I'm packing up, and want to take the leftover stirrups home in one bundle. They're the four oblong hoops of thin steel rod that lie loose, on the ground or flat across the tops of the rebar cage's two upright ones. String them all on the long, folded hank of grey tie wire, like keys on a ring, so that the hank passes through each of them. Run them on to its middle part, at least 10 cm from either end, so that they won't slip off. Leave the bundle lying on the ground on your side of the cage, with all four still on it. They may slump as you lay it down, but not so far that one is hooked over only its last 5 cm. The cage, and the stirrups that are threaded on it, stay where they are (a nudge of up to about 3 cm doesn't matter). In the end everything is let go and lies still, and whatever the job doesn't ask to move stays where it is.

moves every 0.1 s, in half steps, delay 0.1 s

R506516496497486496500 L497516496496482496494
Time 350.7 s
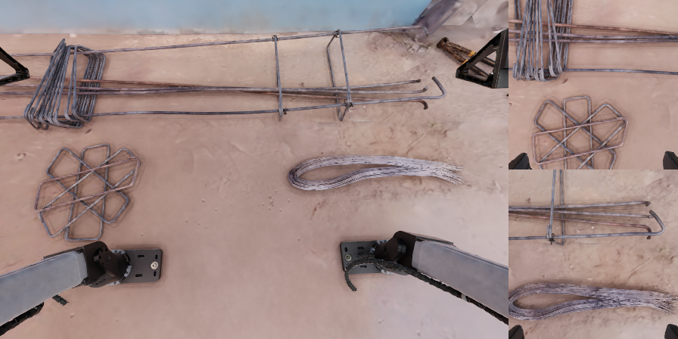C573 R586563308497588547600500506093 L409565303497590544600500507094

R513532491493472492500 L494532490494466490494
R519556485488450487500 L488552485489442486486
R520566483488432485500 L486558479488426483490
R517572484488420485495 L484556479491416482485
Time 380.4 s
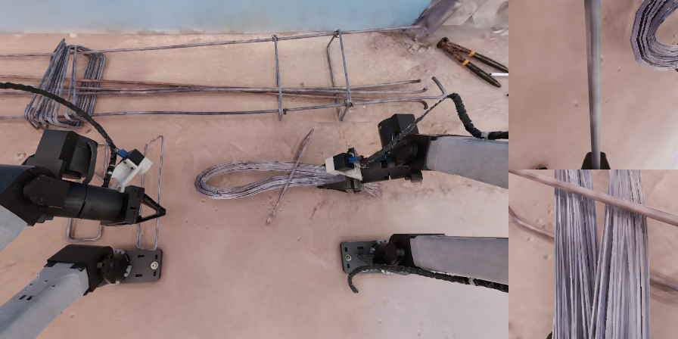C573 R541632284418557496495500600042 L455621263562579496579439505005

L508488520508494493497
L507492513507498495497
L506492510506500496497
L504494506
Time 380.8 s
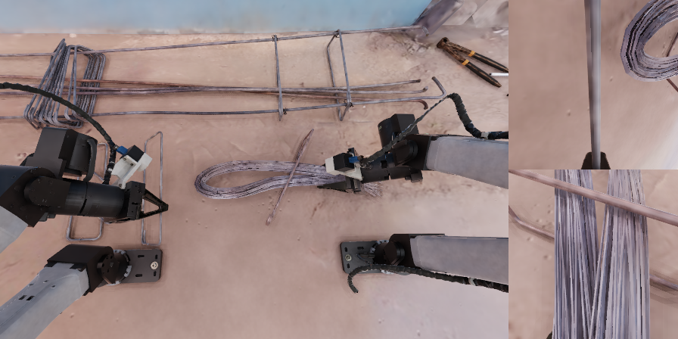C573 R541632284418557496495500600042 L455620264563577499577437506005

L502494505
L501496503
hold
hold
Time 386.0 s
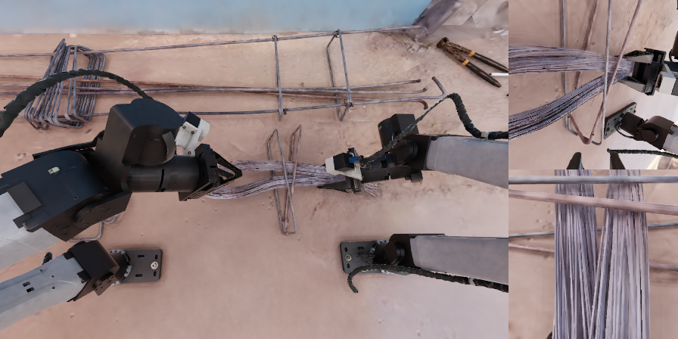C573 R541632284418557496495500600042 L487602279569571516567430525021

L314536478462470553505
L315534472462470553500
L319532468461472552500
L321530464461474550500
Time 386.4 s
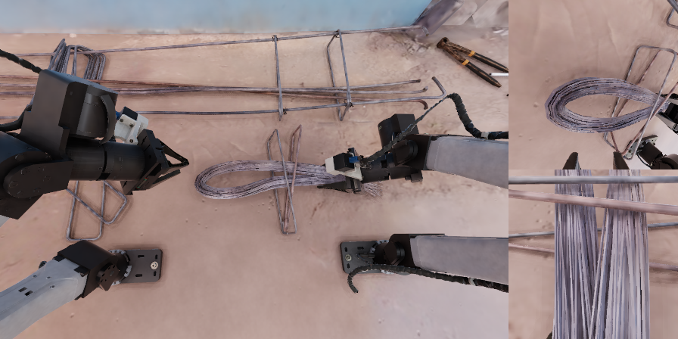C573 R541632284418557496495500600041 L463604283551584519571447546025

L326528464460474549500
L328526463459476546505
L333522463458476544505
L336520465461476543505
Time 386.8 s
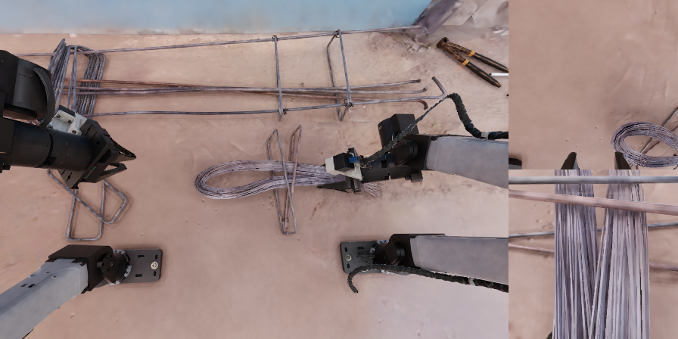C573 R541632284418557496495500600041 L432606286525596515566472570030

L341518465461476543500
L372542465464482536500
L399566465468486529500
L445576463476494517500
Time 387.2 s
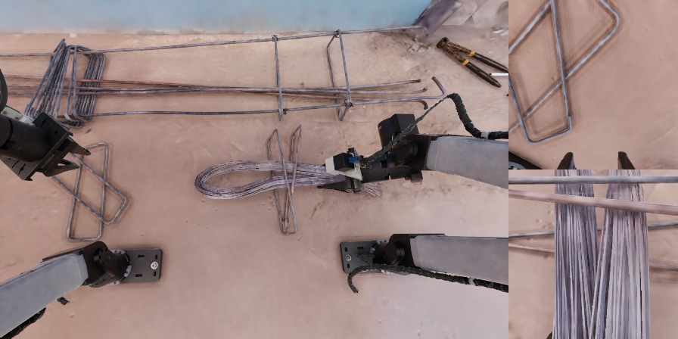C573 R541632284418557496495500600041 L412610287507600507559491580032

L473578464480498508500
L491552469487500504500
L496530471488502501500
L499516470488500501500
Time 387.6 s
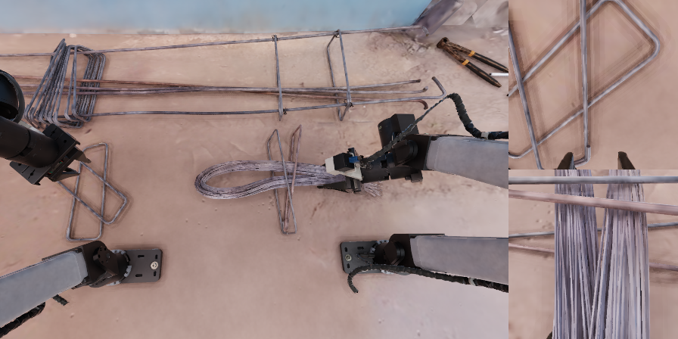C573 R541632284418557496495500600041 L406619287500600503557497582032

L502514465487500500500
L504514462486500497500
L506514461484500496500
L507510463486500497500
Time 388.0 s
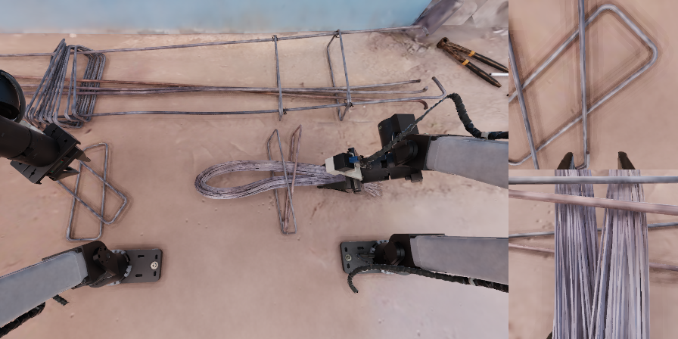C573 R541632284418557496495500600041 L406620286500600502557498582032

L505504471488500496500
L504502482492500498500
L503500490
L502500496
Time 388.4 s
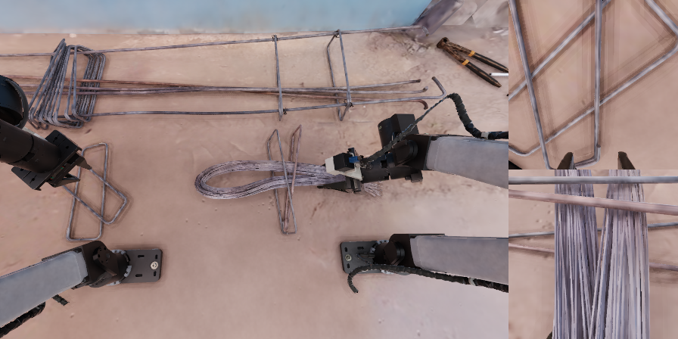C573 R541632284418557496495500600041 L406621283501600497557502582032

hold
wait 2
L489516513
L478532522
L463554533
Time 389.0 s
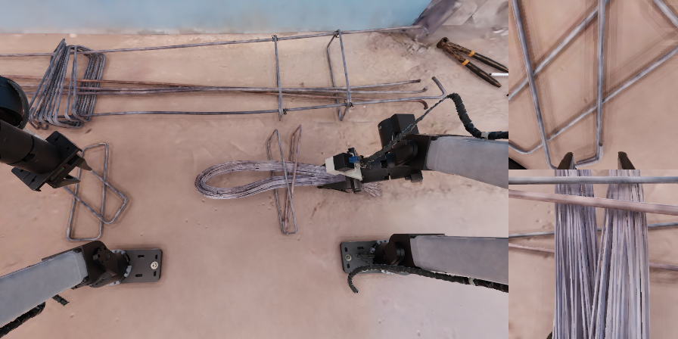C573 R541632284418557496495500600041 L406621282501600496557502582032

L453566544504502502500
L461556541505504503500
L472544538510504503500
L483532529510504503500
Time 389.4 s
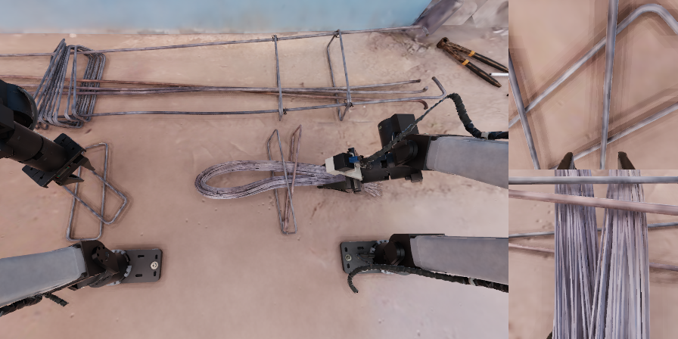C573 R541632284418557496495500600041 L401631286502600494558504582032

L487532521508502502500
L491534518
L493534514
L493530514
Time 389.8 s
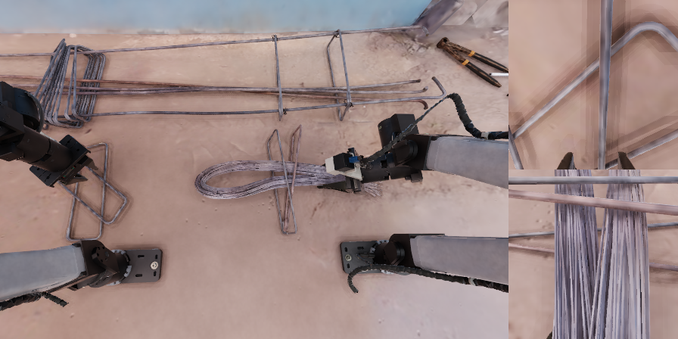C573 R541632284418557496495500600041 L400636287502600495558503581032

L493528514
L493526514
L496526513
L496518513
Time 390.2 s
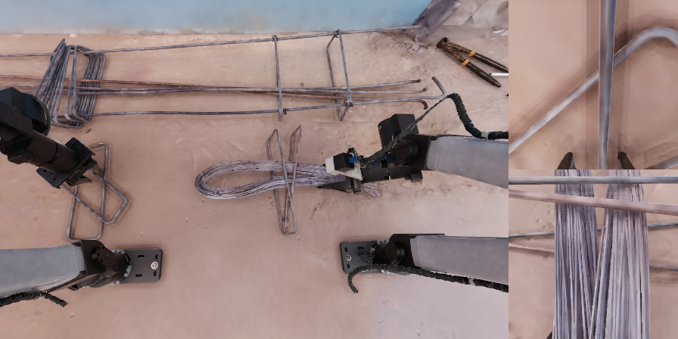C573 R541632284418557496495500600041 L400639287502600495558503581032

L496512512
L496510512
L496510512
L495510511
L495510511
L496510512
L496510512
L495510511
L496510512
L496510512
L496510512
L496510512
L495510511504500502469
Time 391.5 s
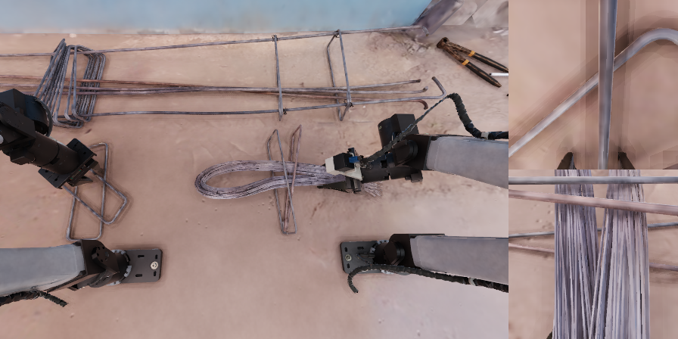C573 R541632284418557496495500600041 L400640287502600495559503581032

L496510512504500502469
L496510507502500501487
L498510504
L499508502
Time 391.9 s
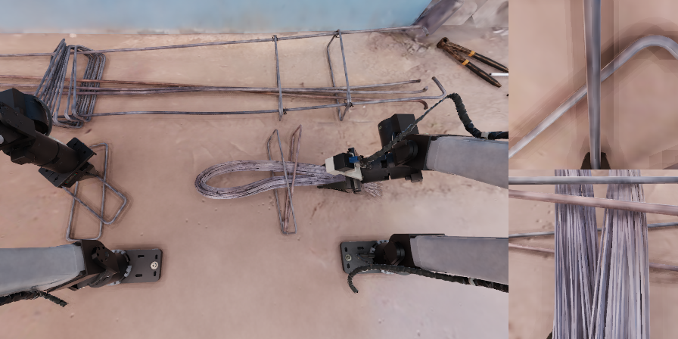C573 R541632284418557496495500600041 L400640288501600497559502581005

L499508502
L499482502
L499456502
L506420505501502498496
L512384508504504497496
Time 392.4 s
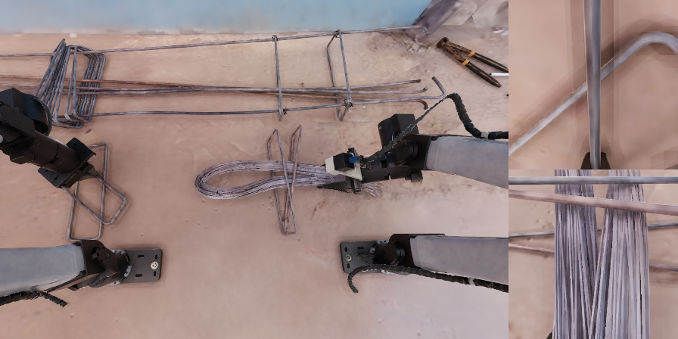C573 R541632284418557496495500600041 L400638287502600495559503581006

L552378508511516487496
L594390500513528478496
L637418490513542464496
L655434490514548458496
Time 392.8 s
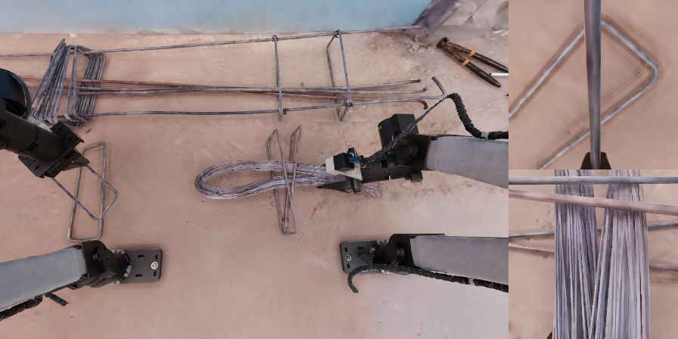C573 R541632284418557496495500600041 L409623290506600501568495574006

L661442496519550454496
L662444498522552453496
L651458489524556447496
L640470479525558445496
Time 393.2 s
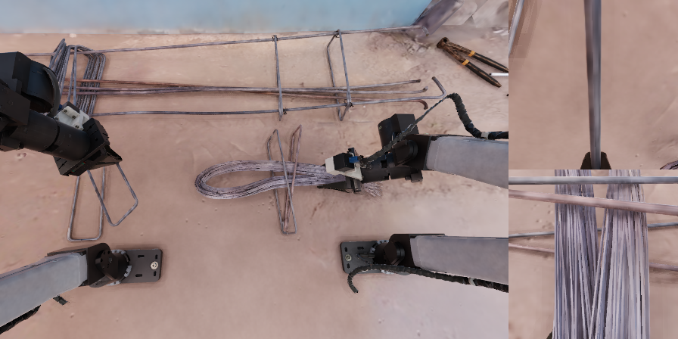C573 R541632284418557496495500600041 L432617290527596505582474551006

L620488466526560444496
L606496463531562442496
L586498467532560445496
L572496471533556447496
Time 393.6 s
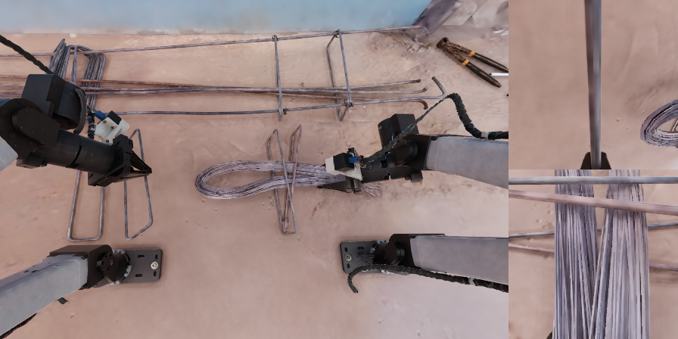C573 R541632284418557496495500600041 L446620282550587499584452526006

L554484491529538461496
L537478503523524471496
L526474511519512480496
L521476508513508484496
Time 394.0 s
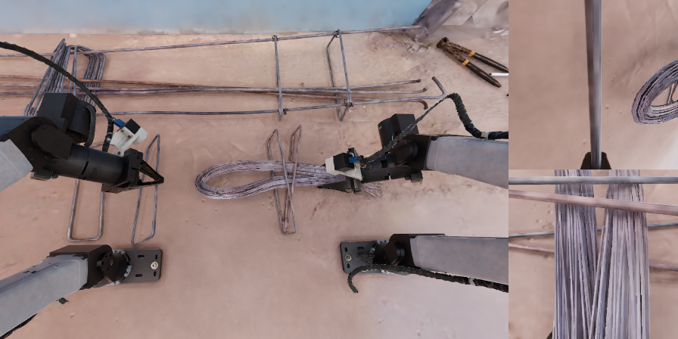C573 R541632284418557496495500600041 L451621280560580498580441509006

L518478504509506487496
L516480504506504487496
L513482504505502489496
L509484504505500494496
